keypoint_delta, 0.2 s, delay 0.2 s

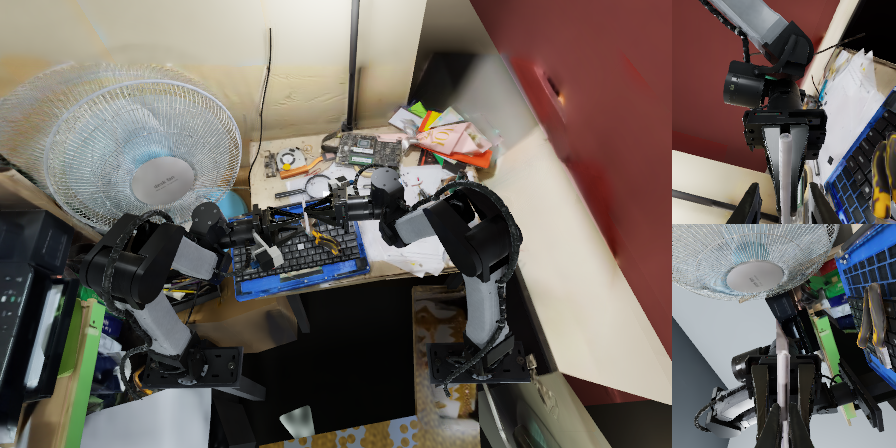R -78 758 433, -100 7 -2, 7 93 -36, 7. L -101 744 395, 98 0 18, 6 94 -34, 33. Camera 888, -2 88 47, 100 2 0

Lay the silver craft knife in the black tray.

R500500500501506498500494502 L513502504499506500498498505
